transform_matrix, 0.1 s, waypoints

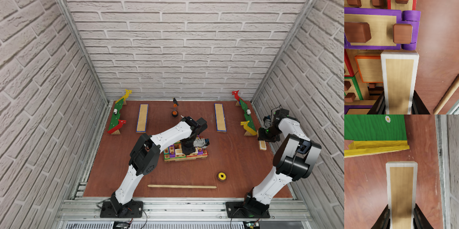R 352 -475 93, 19 -4 -98, -20 -98 0, 31. L 276 -19 93, -1 1 -100, -99 -11 1, 31. Camera -118 65 903, 63 0 -78, 0 -100 0
right matrix: 0.961 -0.200 0.190 0.352 -0.196 -0.980 -0.038 -0.475 0.194 -0.001 -0.981 0.093; gripper: 0.031
left matrix: 0.110 -0.994 -0.010 0.276 -0.994 -0.110 0.011 -0.019 -0.012 0.009 -1.000 0.093; gripper: 0.031

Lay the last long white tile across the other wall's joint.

right matrix: 0.962 -0.197 0.189 0.352 -0.193 -0.980 -0.036 -0.475 0.192 -0.002 -0.981 0.093; gripper: 0.000
left matrix: 0.113 -0.994 -0.005 0.275 -0.993 -0.114 0.011 -0.017 -0.012 0.004 -1.000 0.083; gripper: 0.000
